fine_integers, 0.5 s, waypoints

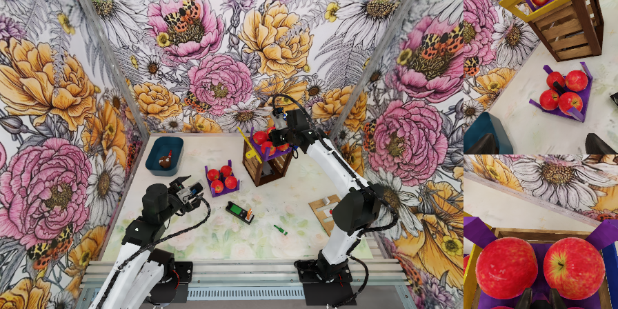R 481 -123 273, 69 33 -64, 42 -91 -2, 16. L 241 194 239, 80 -49 -35, -60 -57 -56, 77. Camera -138 63 879, 64 -1 -77, 0 -100 1
48063,-12344,27319,-26167,-5609,-12219,1602,24114,19406,23911,-20997,14275,-17659,7674

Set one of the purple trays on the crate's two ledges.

49127,-12316,28484,-26177,-5306,-12913,951,21989,19295,27882,-17276,15543,-20287,7664
